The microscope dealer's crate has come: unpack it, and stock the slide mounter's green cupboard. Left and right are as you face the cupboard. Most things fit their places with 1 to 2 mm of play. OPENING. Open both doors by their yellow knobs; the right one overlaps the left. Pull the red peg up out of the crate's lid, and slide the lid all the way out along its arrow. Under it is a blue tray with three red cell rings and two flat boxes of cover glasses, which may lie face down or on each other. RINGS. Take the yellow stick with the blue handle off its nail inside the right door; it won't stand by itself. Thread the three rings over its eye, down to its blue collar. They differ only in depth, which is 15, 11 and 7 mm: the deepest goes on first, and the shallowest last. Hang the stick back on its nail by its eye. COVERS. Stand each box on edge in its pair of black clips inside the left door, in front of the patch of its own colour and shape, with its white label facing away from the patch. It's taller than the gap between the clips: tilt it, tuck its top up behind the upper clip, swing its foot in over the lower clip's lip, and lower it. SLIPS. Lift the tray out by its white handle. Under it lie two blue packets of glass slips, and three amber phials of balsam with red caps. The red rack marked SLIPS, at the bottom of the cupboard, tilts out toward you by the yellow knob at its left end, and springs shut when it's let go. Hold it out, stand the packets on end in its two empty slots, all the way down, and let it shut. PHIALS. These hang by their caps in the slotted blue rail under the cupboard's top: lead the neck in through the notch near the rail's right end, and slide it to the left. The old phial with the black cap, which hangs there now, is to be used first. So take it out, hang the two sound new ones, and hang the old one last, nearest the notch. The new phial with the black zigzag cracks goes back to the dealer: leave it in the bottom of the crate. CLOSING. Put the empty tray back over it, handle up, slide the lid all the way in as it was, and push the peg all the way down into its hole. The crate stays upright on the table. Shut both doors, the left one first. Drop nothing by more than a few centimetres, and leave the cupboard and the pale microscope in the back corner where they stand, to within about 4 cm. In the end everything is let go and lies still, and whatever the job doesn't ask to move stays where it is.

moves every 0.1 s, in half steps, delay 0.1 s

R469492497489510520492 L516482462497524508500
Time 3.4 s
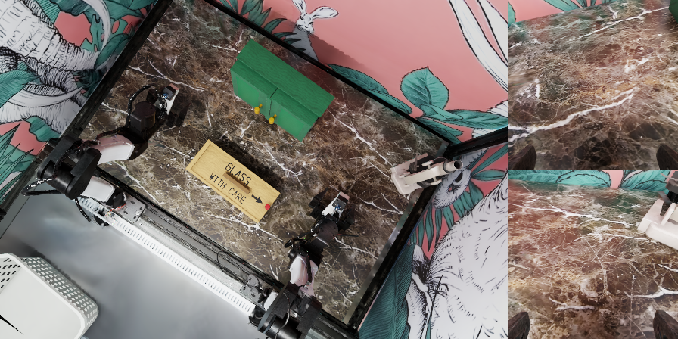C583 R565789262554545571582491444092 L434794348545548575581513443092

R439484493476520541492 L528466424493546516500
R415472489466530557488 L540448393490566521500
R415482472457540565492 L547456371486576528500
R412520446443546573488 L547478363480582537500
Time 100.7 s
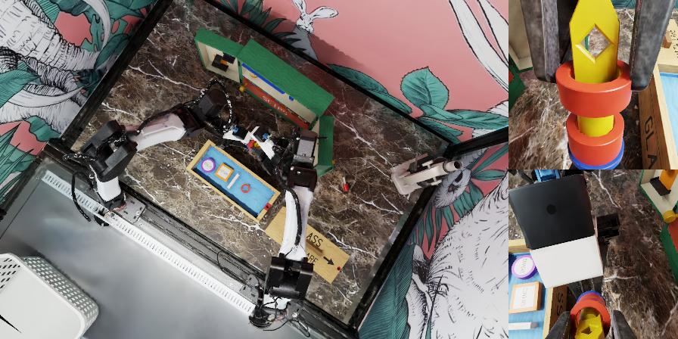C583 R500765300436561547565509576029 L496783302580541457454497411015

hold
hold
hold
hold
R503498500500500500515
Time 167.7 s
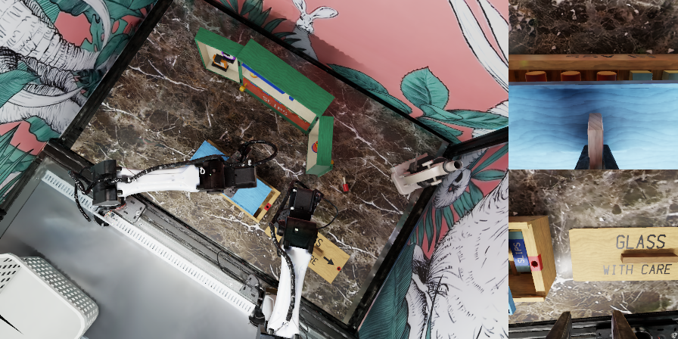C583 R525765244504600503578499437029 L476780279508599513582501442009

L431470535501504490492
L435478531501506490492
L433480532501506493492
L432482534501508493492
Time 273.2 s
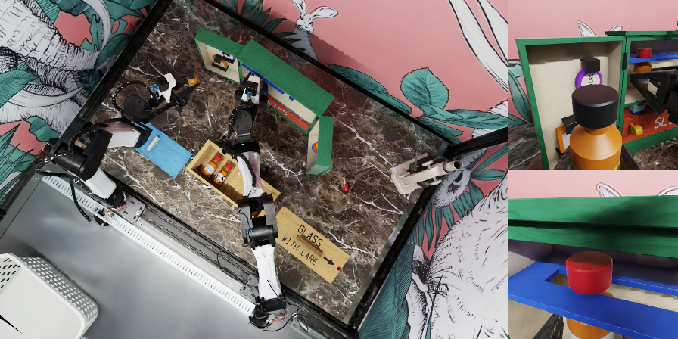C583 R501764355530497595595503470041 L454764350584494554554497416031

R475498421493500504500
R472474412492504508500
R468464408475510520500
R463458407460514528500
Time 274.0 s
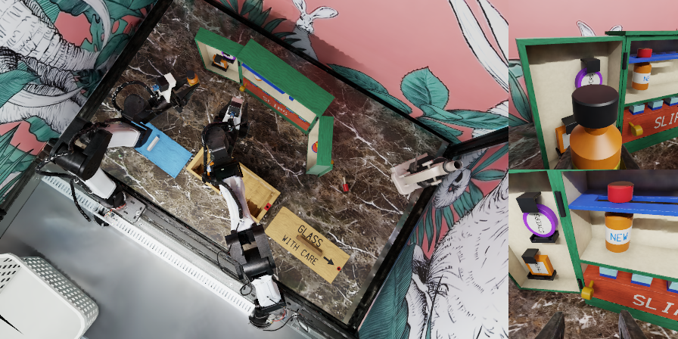C583 R484765331527533590594510468040 L454764350584494554554497416031

R470528380419520535500
R469524370417518535500
R465518363418518537500
R462520360417516538500
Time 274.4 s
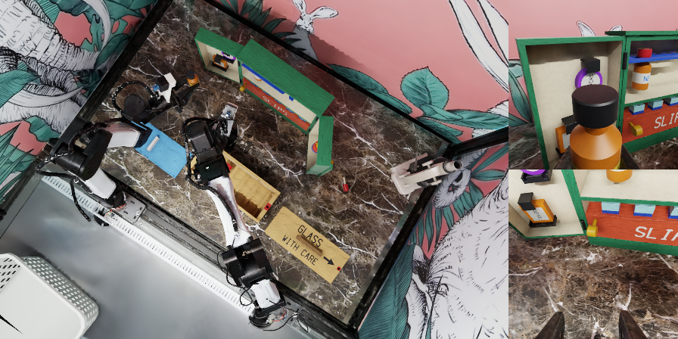C583 R475765318521570568589516457040 L454764350584494554554497416031

R461538356411514535500
R459554351407512534500
R458550347405512532500
R456538346407512534500
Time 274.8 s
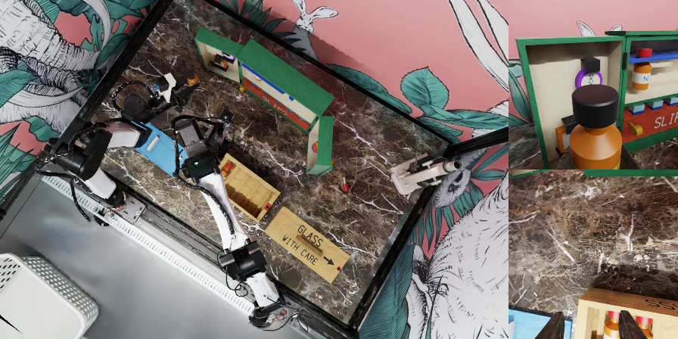C583 R468768306509590543584516448040 L454764350584494554554497416031

R468542368424510528500
R479552388438508520500
R494550418458506511500
R500538446473504504500
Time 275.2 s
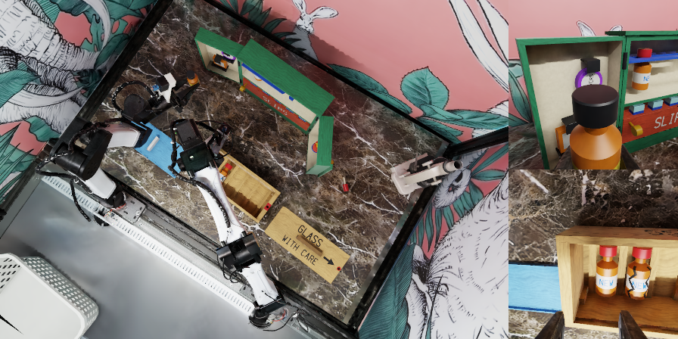C583 R462777291496600509579509439040 L454764350584494554554497416031

R501516467486502503500
R503494483
R503488486
R507486484
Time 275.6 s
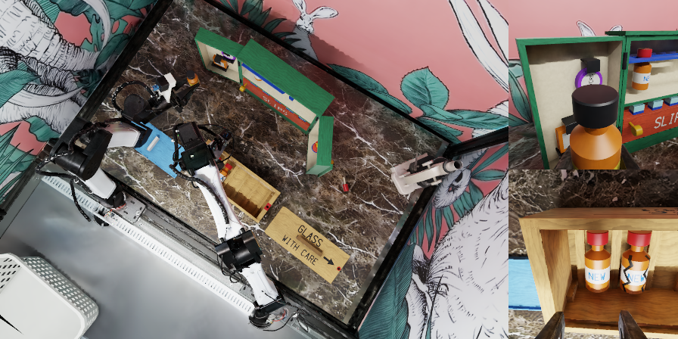C583 R461780289494600504578507438040 L454764350584494554554497416031

R509486483
R509488483
R509486483
R507484487
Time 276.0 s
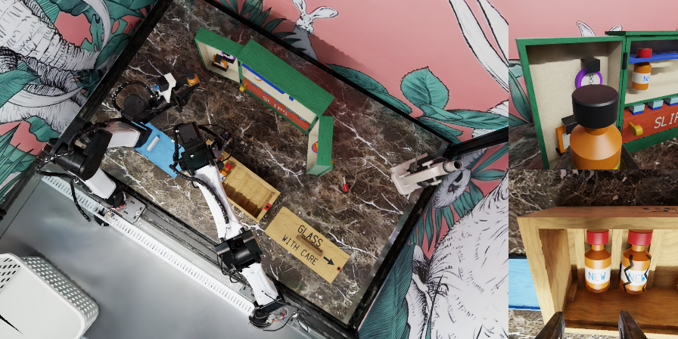C583 R461781289494600503578506438039 L454764350584494554554497416031

R507482490
R504482496
R501484499
R501492501
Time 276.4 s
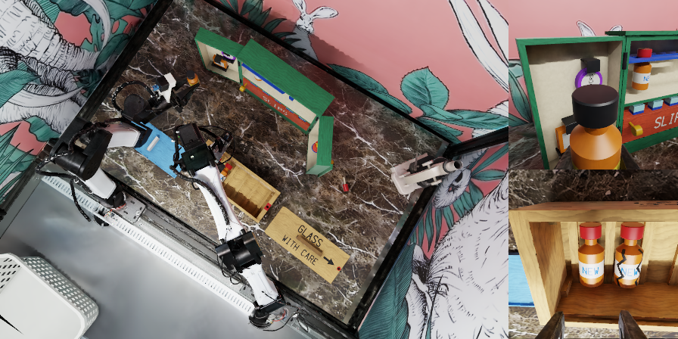C583 R462780287495600502578505438039 L454764350584494554554497416031

hold
hold
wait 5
R497524506
R496550507
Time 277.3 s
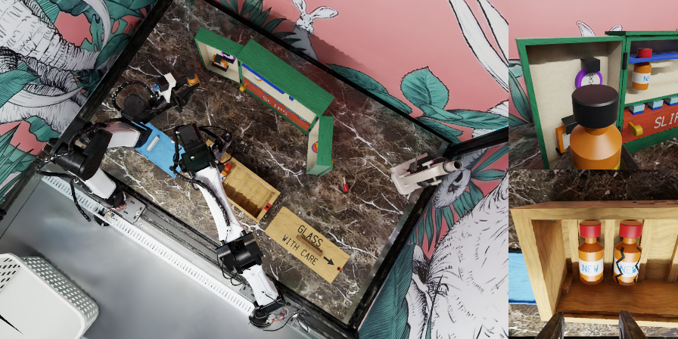C583 R462779287494600503578506438039 L454764350584494554554497416031

R496572507
R494576508
R493550516
R491544517506498503500
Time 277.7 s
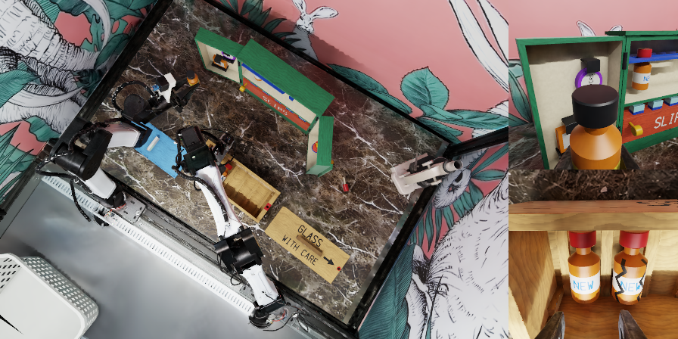C583 R462789287495600501578504438039 L454764350584494554554497416031

R493546516
R496554507
R497546506
R497544506
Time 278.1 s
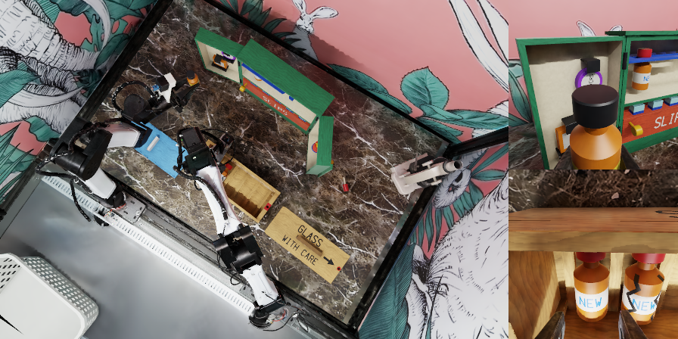C583 R461792288494600503578507438039 L454764350584494554554497416031

R499544504
R500548500
R500552497
R499552499
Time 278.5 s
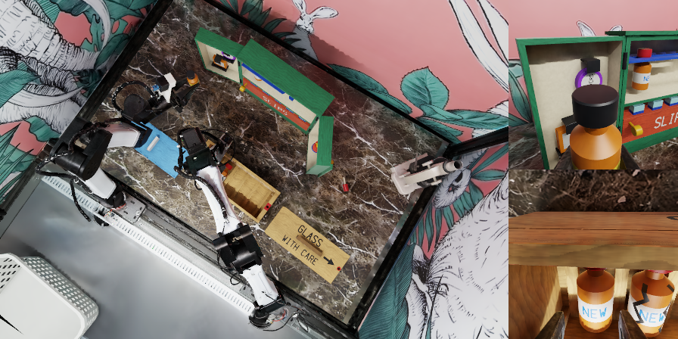C583 R461794289493600505578508439039 L454764350584494554554497416031

R500554497494498497500
R500552497494498497500
R503550494493500496500
R503544494493500496500
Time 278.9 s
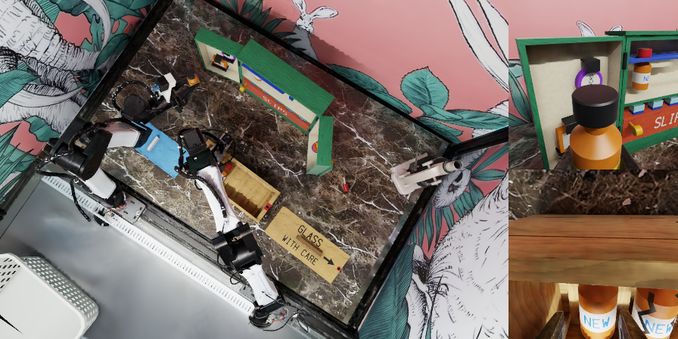C583 R461796290493600506578509439039 L454764350584494554554497416031

R503542494493500496500
R504540493493500496500
R504540493493500496493
R504534493494500497493
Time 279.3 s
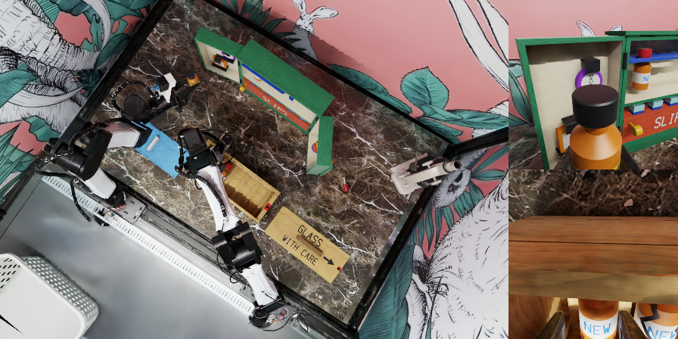C583 R461798290493600505579508439038 L454764350584494554554497416031

R501522496496500499486
R500506500499500499486
R499500501500500500486
R499500501500500500493
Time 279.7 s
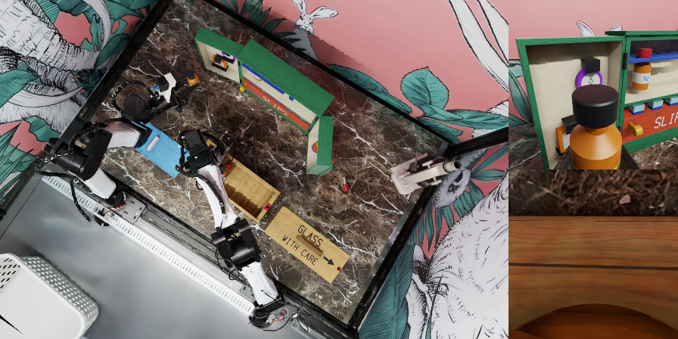C583 R461801289495600502579506438031 L454764350584494554554497416031

R499500501500500500493
R499500501500500500493
hold
hold
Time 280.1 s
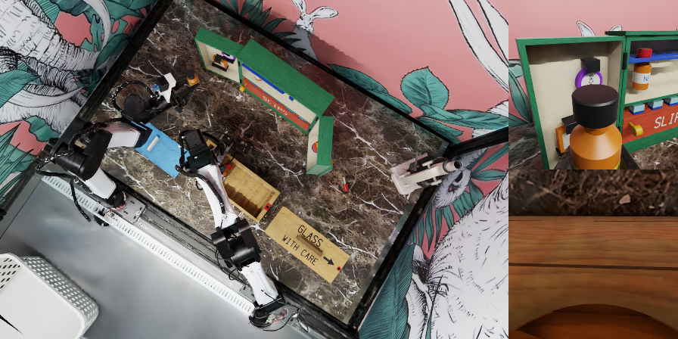C583 R461801289495600502579506438031 L454764350584494554554497416031

hold
R500484500
R501470499
R504456499
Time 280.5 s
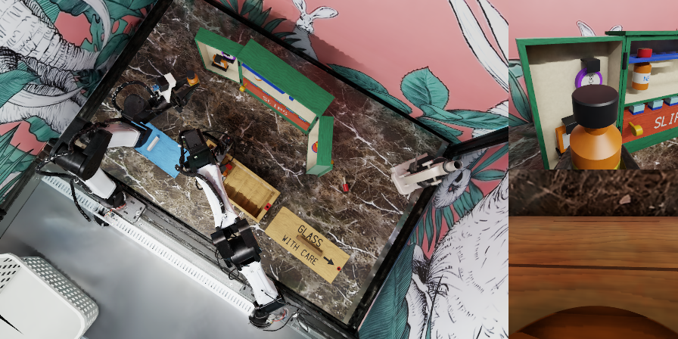C583 R461801289495600502579505438031 L454764350584494554554497416031

R506444497
R508422494
R511402489
R513380484
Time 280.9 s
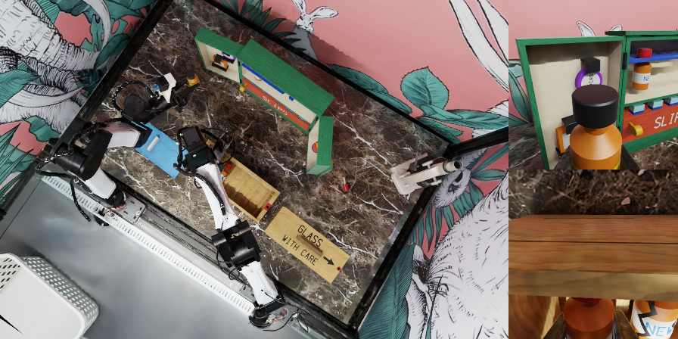C583 R460795290494600503579506438031 L454764350584494554554497416031

R516366479
R537376492514500486490
R558396501527500473490
R583432516538502459490
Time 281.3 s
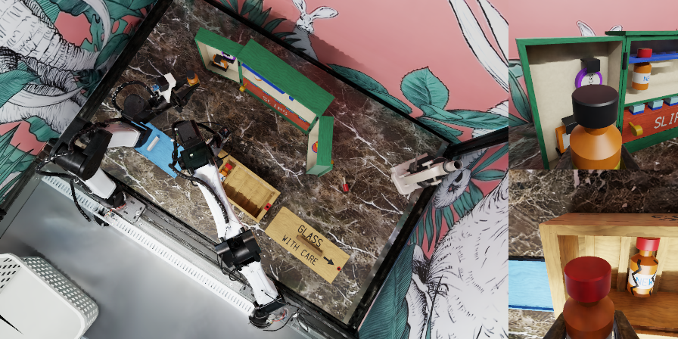C583 R461779292495600508579509439031 L454764350584494554554497416031

R595436535552504453490
R596434557565504452490
R596428574575504451490
R593424585578504451490
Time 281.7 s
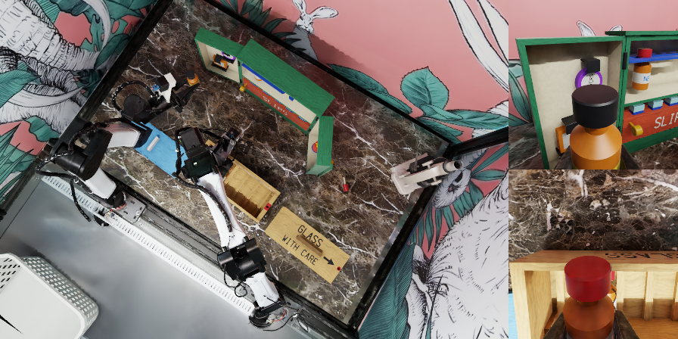C583 R473777292518596523580500439031 L454764350584494554554497416031

R592420589581504451490
R592414589584504451490
R593408588585506452490
R593398588588506452490
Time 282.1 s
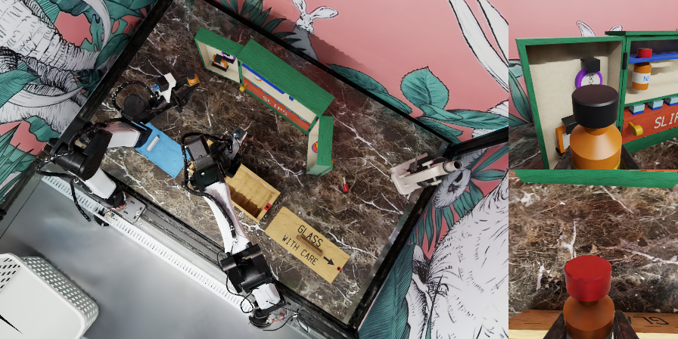C583 R484777300538579548581497441031 L454764350584494554554497416031

R589390589591506452490
R588384585591506452490
R588378582592506453490
R586372578593508455490
